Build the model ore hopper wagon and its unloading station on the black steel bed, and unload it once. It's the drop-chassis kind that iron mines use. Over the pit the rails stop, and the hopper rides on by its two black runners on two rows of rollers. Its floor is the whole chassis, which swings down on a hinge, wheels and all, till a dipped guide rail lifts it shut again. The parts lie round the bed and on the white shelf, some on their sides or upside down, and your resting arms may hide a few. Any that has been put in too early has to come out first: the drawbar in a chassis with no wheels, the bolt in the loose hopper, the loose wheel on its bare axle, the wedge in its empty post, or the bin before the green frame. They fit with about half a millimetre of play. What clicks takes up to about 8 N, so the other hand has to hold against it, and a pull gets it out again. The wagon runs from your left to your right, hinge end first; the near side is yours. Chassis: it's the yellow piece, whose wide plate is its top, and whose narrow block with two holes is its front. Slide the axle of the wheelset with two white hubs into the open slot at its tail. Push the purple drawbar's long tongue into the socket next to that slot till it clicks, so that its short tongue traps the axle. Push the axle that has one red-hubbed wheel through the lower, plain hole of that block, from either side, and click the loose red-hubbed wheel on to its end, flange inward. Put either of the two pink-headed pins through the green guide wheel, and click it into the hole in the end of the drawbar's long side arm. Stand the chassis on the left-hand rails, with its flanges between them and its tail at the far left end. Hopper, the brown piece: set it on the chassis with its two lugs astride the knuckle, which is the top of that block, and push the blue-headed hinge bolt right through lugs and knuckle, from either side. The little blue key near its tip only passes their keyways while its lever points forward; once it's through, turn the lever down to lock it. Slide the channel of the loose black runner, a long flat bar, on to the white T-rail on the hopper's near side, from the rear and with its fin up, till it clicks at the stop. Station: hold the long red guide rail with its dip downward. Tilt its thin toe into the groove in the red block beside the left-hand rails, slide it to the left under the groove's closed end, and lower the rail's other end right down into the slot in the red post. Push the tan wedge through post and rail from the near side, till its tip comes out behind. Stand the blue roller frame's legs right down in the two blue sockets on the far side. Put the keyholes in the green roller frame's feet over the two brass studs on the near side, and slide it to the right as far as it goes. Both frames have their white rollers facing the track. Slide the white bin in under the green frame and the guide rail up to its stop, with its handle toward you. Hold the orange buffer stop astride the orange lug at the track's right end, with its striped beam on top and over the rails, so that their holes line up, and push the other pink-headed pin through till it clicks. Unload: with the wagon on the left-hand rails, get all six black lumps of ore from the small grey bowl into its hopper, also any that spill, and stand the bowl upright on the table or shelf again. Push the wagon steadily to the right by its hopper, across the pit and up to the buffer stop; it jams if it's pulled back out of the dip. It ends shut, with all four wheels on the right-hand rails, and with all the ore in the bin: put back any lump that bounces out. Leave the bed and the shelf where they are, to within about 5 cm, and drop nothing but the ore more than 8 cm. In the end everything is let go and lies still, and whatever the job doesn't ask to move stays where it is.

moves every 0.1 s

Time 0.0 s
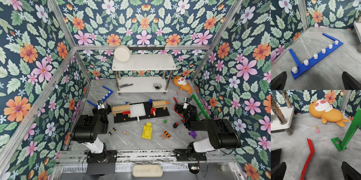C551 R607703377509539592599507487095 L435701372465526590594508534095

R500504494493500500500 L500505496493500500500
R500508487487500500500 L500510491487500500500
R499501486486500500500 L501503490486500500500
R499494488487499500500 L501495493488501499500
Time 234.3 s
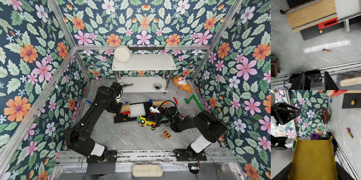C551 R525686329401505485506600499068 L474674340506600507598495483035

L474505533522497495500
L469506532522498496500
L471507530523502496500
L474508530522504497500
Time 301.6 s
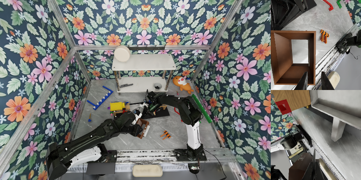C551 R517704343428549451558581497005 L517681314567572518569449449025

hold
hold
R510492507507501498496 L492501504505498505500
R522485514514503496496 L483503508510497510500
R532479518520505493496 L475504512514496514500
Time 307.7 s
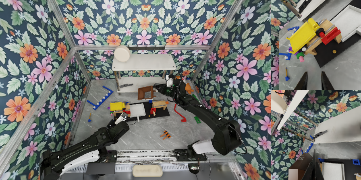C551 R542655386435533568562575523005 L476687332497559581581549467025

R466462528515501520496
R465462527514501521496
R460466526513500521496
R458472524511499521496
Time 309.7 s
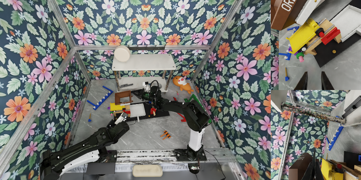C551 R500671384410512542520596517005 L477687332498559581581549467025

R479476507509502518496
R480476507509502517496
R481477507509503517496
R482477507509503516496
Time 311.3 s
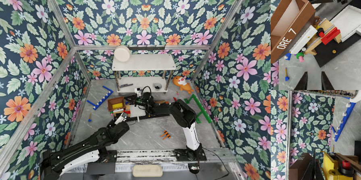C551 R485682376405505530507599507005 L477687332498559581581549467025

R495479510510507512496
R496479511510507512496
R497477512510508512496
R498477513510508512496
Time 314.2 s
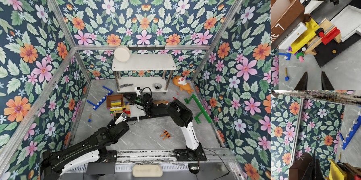C551 R484677379407492535498599516005 L476687332498559581581549467025

R500508500
R500508499
R500507499
R500506499
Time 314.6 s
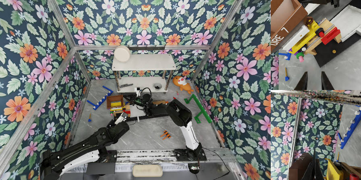C551 R484679379407493535498599515005 L476687332498559581581549467025

R500506499
R501505499
R501502498
R501501498
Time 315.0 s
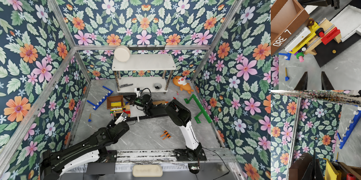C551 R483681379407493535498599515005 L476687332498559581581549467025

hold
hold
R501501498
R501502499
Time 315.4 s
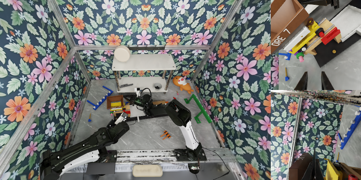C551 R483680379407492535497599516005 L476687332498559581581549467025

R501503499
R501504499
R501505499
R500505499
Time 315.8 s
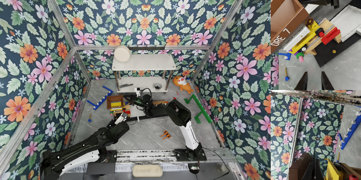C551 R484680379407491535497599517005 L476687332498559581581549467025

R500505499
R500503499
hold
hold
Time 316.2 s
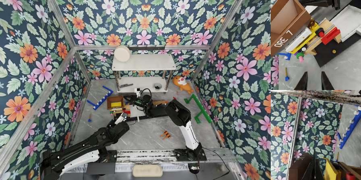C551 R484681379407492535498599516005 L476687332498559581581549467025

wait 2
R501501501499499501496
R501502503499498502496
R501503503
R501503503
R501499503
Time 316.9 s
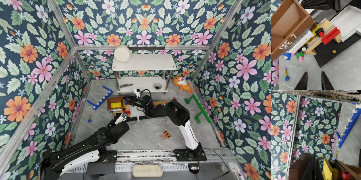C551 R483683378406493534498599515005 L476687332498559581581549467025

R502496503
R502497504
R502499504
R501499504
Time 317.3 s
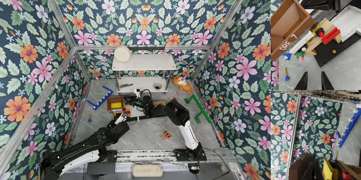C551 R483683378406492533497599516005 L476687332498559581581549467025

R501498505
R501498506
R501498507
R500498506
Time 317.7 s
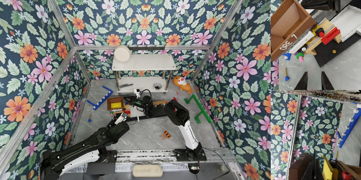C551 R483683378406491533497599516005 L476687332498559581581549467025

R500498506
R500498506
R500498506
R500498506
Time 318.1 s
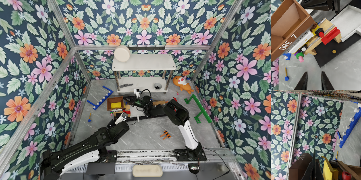C551 R483683378406491533496599516005 L476687332498559581581549467025

R501498505
R501498503
hold
hold
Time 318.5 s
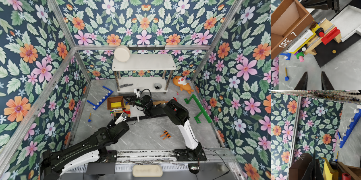C551 R483683379406491533496599515005 L476687332498559581581549467025

hold
hold
R500498501
R500498500
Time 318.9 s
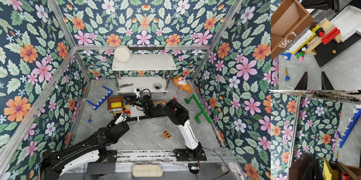C551 R483683379406491533496599515005 L476687332498559581581549467025

R500498500
R500498501500500500496
R500498501499500499496
R500499502498500499496
R500499502
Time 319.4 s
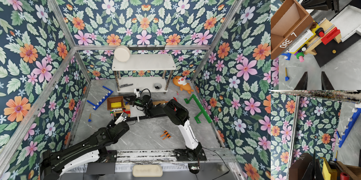C551 R483684380406493533497599513005 L476687332498559581581549467025

R501499502497500499496
R501499502496500499496
R501500502495500499496
R501501502495500499496
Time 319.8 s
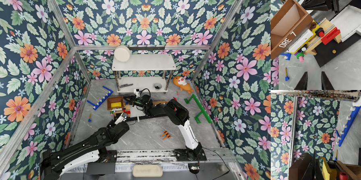C551 R483685380406494532497600510005 L476687332498559581581549467025

R501501502496501499496
R501501501496501499496
R501502501495501499496
R501502501495501499496
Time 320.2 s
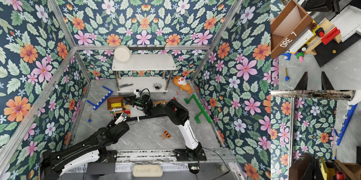C551 R483687380406497533499600505005 L476687332498559581581549467025

R501502501495500499496
R501501501495500500496
R501499501497500500496
R501497500
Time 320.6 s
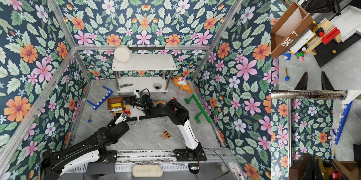C551 R483689380406500533500600501005 L476687332498559581581549467025

R501496500
R501495500
R501494500
R501494500
R501494500
R501495500
R501495500
R501495500
R501495500
R501495500
R501495500
R501496500
R500497500
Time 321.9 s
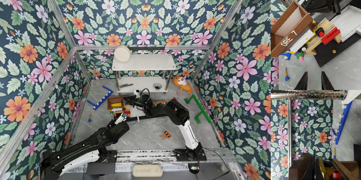C551 R483688380406500533500600500005 L476687332498559581581549467025

R500500500500500501496
R500502500
R501503500
R500502500
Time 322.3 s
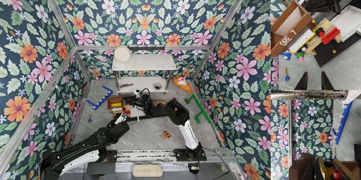C551 R483688380406500533500600500005 L476687332498559581581549467025

R500502500
R500502500
R500502500
R500502500
R500502500
R500502500
R500503500
R500503500
R500504500
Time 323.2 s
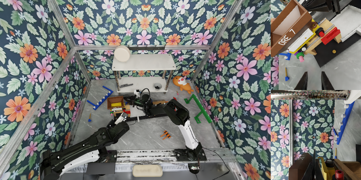C551 R483687380406499533499600501005 L476687332498559581581549467025

R500505500
R500506500
R500506500
R500506500
R500507500
R500508500
R500510501
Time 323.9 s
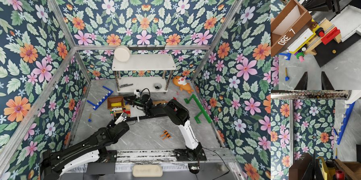C551 R483687380406498533498600501005 L476687332498559581581549467025

R500511501
R500511501
R500509501
R500507501
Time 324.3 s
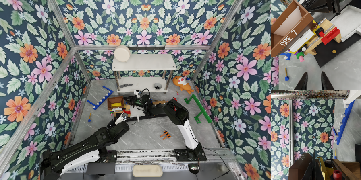C551 R483688380406498533498600501005 L476687332498559581581549467025

R500507501
R500507501
R500506501
R500504501
hold
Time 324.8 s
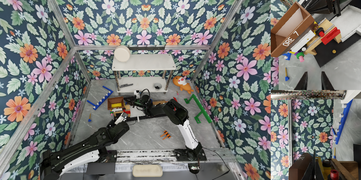C551 R483689380405499533499600500005 L476687332498559581581549467025

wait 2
R500502500 L493496496494499495500
R500502500 L486492493489498490500
R500502500 L483481493488496483500
R500502500 L486471495490496478500
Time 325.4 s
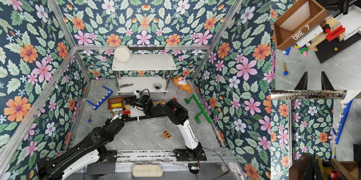C551 R483689380405499533499600500005 L471683332499564577588537470025

R500502500 L491468497492497478500
R500502500 L494468499493498478500
R500502500 L495469501495499480500
R500502500 L495468503498500481500
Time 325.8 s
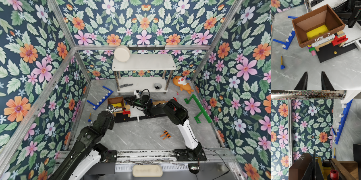C551 R483689380405499533499600500005 L464673333504567574597516480025

L495469504501501483500
L496470506503501484500
L495473508505502486500
L494475510507503488500
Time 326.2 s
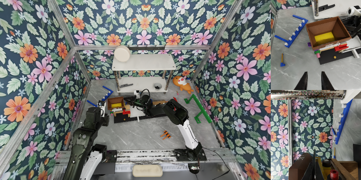C551 R483689380405499533499600500005 L457666334506566575599502490025

L491481512508504491500
L490483514511505494500
L487489518514506497500
L485496520515507500500
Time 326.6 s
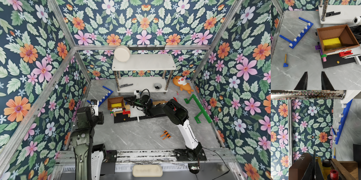C551 R483689380405499533499600500005 L449665336505562579600496497025

L481508519515508503500
L480511518516508506500
L486504516516509507500
L486504515515508508519
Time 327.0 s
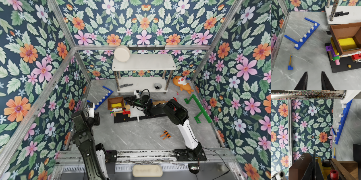C551 R483689380405499533499600500005 L440674339503557582600498498029

L482505515514506509519
L476513513513504509511
L475518511511503508500
L474520510509502507500
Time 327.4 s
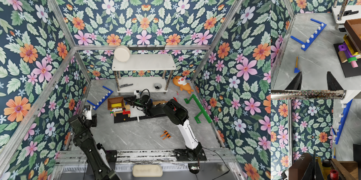C551 R483689380405499533499600500005 L432682340497553585600503502044

L477516510508502507500
L478517509508502507500
L477518508508502507500
L483511507507503506500
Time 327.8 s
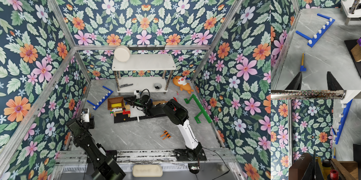C551 R483689380405499533499600500005 L424693340493553584600504506044

L485512506506503505500
L486513506506503504500
L488518503504502502500
L490519502503502501500
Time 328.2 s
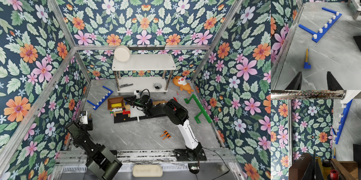C551 R483689380405499533499600500005 L419701339491555583600502509044

L493514502503503501500
L495510502504503501500
L497507503504503501500
L499507503504503501500
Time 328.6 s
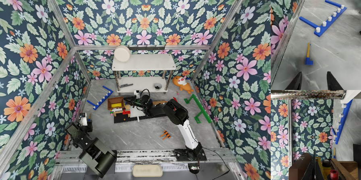C551 R483689380405499533499600500005 L416707338491557581599500511044

L500505503504503501500
L500504503505503501500
L499502504505504501500
L499501504505504501500
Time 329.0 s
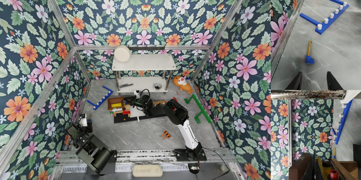C551 R483689380405499533499600500005 L415710338491558581599499512044

L499500504505504502500
L500499504505504502500
L500501504505504502500
L501502504505504501500
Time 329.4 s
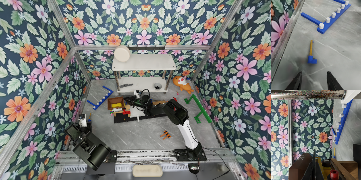C551 R483689380405499533499600500005 L414712338491557581599499512044

L500502503505504501500
L500501504505504502500
L500500504505504502500
L501500504505504502500
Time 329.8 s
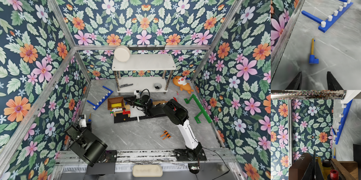C551 R483689380405499533499600500005 L413714338491557581599499512044

L500501503505504502500
L500501503505504502500
L501501503505504501500
L501501504505504501500
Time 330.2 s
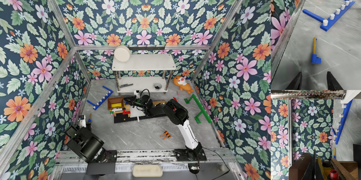C551 R483689380405499533499600500005 L411716338490557582599499512044

L503502503504504500500
L505503501503503499500
L506503500503503498500
L506503500503503498500
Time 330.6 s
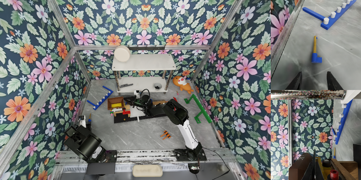C551 R483689380406499533499600500005 L411718338491558581599498513044

L506502501503503499500
L506499502503504499500
L506497502504504500500
L505497502504504500500
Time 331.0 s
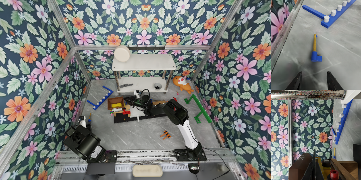C551 R483689380406499533499600500005 L411718338491558581599497512044

L505497502504504500500
L505498502503503500500
L504499501502502500500
L502499501
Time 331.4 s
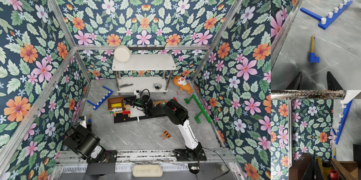C551 R483689380406499533499600500005 L412718338493556583599497510044

hold
hold
hold
hold
L498500503500500501500
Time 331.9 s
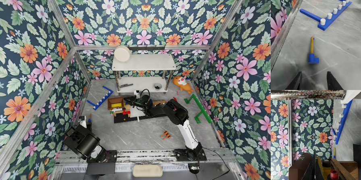C551 R483689380406499533499600500005 L412718338494555583600497509044

L495499506501499503500
L494500507501499503500
L494500507501499503500
L494502506
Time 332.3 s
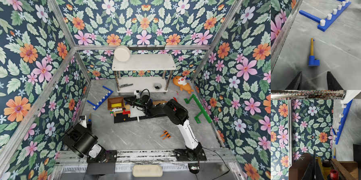C551 R483689380406499533499600500005 L412718340494554584600499508044

L494502506
L494502506499497501500
L493502506499496501500
L492502506499496501500
